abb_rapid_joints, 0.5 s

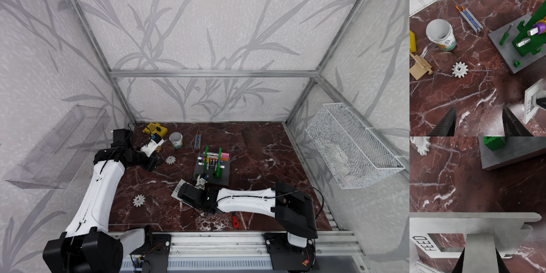R joints 72 112 73 -19 14 91, 185 134 65, 39 42 -82, -28 -80 -54, 25. L joints 9 73 67 -56 28 41, 304 273 214, 46 -39 -79, -64 -77 1, 54. Camera -51 61 800, 64 -1 -77, -1 -100 0
T_ROB_R: MoveAbsJ [72.3,112.1,73.0,-18.9,13.6,90.9], vmax, fine, tool0;
T_ROB_R: g_MoveTo 24.9;
T_ROB_L: MoveAbsJ [9.3,73.5,66.6,-56.2,27.6,41.2], vmax, fine, tool0;
T_ROB_L: g_MoveTo 54.0;

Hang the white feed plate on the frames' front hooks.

T_ROB_R: MoveAbsJ [75.2,112.1,57.7,27.3,43.9,91.6], vmax, fine, tool0;
T_ROB_R: g_MoveTo 13.7;
T_ROB_L: MoveAbsJ [9.3,73.9,67.9,-59.6,25.9,43.3], vmax, fine, tool0;
T_ROB_L: g_MoveTo 54.6;
